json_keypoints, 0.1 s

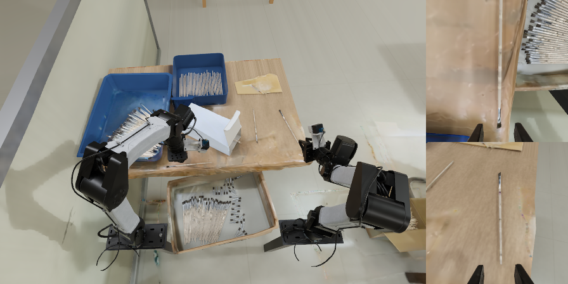R 336 -344 57, 83 24 -51, 28 -96 0, 29. L 274 154 73, 0 -3 -100, -100 -7 0, 29. Camera -102 25 861, 49 0 -87, -3 -100 -2
{"right": {"points": [236.2, -372.2, 117.5, 328.7, -320.1, 56.5, 342.4, -367.2, 56.6]}, "left": {"points": [274.2, 157.4, 193.2, 249.3, 152.5, 73.3, 298.4, 156.2, 73.1]}}

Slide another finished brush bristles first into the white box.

{"right": {"points": [231.8, -373.6, 114.2, 324.3, -322.1, 52.5, 337.5, -369.6, 52.4]}, "left": {"points": [274.0, 157.2, 193.2, 249.6, 152.3, 73.3, 298.1, 155.9, 73.2]}}
